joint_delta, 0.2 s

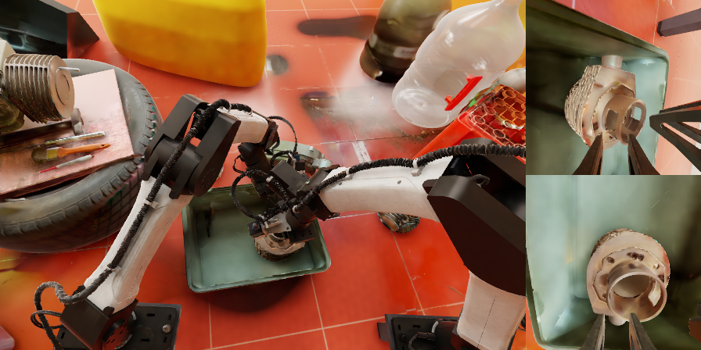R joints 50 124 67 -29 -7 -58, 221 -16 154, -5 12 -99, 95 30 -1, 23. L joints -29 153 108 -64 42 43, 297 11 147, -54 -46 -70, -69 -23 69, 23. Camera 33 80 797, 48 -4 -88, 4 -100 6

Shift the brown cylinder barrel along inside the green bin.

R499510515473478484501 L506517497463523522501
